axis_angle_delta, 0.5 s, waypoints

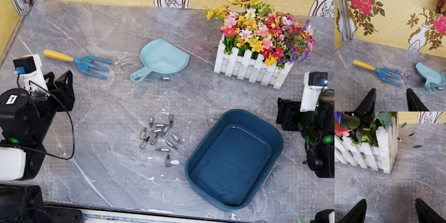R 342 -285 70, 88 6 -48, 4 -100 -4, 68. L 317 302 144, 99 -2 -16, 1 -98 22, 45. Camera -118 -4 726, 52 5 -85, 9 -100 -1

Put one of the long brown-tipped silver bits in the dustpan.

right position: 2.4 3.1 2.8; rotation: -0.15 -0.69 -0.71 6.6; gripper: 6.7
left position: -3.2 -6.2 -3.2; rotation: 0.00 0.90 -0.44 23.1; gripper: 2.9
